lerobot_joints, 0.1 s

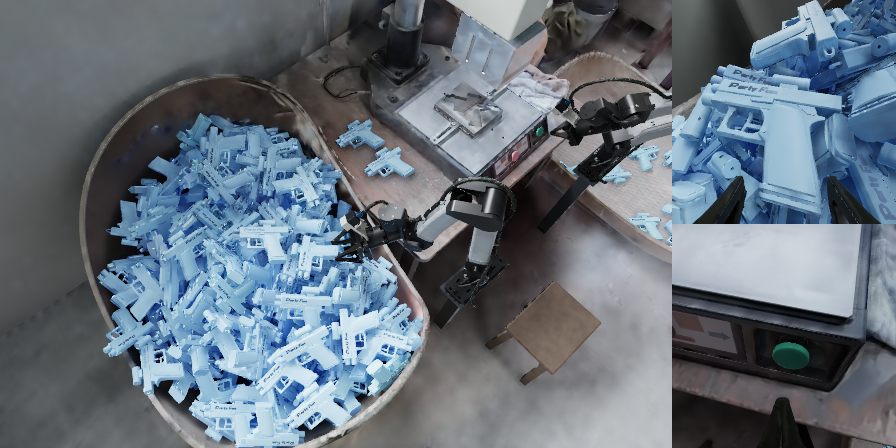R joints 49 31 18 -42 21 27, 164 -226 78, 63 17 -76, 26 -97 0, 0. L joints 32 99 26 57 -32 12, 293 608 112, 41 88 -23, 81 -47 -34, 62. Camera -111 961 1319, 35 -30 -89, -65 -76 0
{"right_j1.pos": 49.2, "right_j2.pos": 31.0, "right_j3.pos": 18.1, "right_j4.pos": -41.9, "right_j5.pos": 21.5, "right_j6.pos": 26.9, "right_grip.pos": 0, "left_j1.pos": 32.2, "left_j2.pos": 99.4, "left_j3.pos": 26.3, "left_j4.pos": 57.5, "left_j5.pos": -31.8, "left_j6.pos": 11.8, "left_grip.pos": 66}

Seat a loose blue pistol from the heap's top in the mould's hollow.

{"right_j1.pos": 49.2, "right_j2.pos": 31.0, "right_j3.pos": 18.1, "right_j4.pos": -41.9, "right_j5.pos": 21.5, "right_j6.pos": 26.9, "right_grip.pos": 0, "left_j1.pos": 33.3, "left_j2.pos": 101.7, "left_j3.pos": 28.2, "left_j4.pos": 59.7, "left_j5.pos": -30.2, "left_j6.pos": 12.1, "left_grip.pos": 67}
